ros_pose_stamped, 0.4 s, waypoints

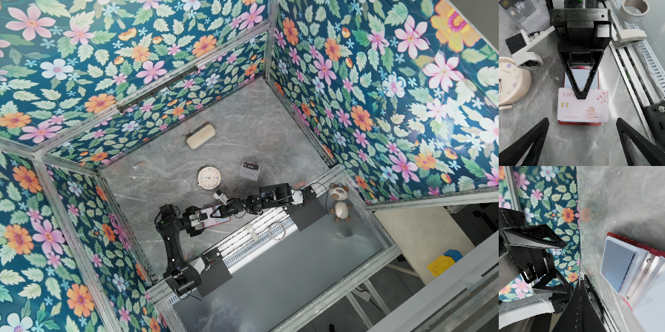R 176 131 82, 25 94 -21, -6 -20 -98, 0. L 188 181 107, -17 -62 -77, -96 27 0, 94. Camera 51 -19 1388, 18 -12 -98, -54 -84 0
right_pose: {position: {x: 0.1761, y: 0.1305, z: 0.0818}, orientation: {x: -0.772, y: 0.102, z: -0.080, w: 0.623}}
right_gripper: {position: 0.0005}
left_pose: {position: {x: 0.1878, y: 0.1814, z: 0.1073}, orientation: {x: 0.569, y: -0.747, z: 0.209, w: 0.272}}
left_gripper: {position: 0.0944}

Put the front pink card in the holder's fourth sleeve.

right_pose: {position: {x: 0.1762, y: 0.1306, z: 0.0819}, orientation: {x: -0.772, y: 0.101, z: -0.081, w: 0.623}}
right_gripper: {position: 0.0000}
left_pose: {position: {x: 0.1884, y: 0.1801, z: 0.0961}, orientation: {x: 0.558, y: -0.755, z: 0.212, w: 0.271}}
left_gripper: {position: 0.0952}
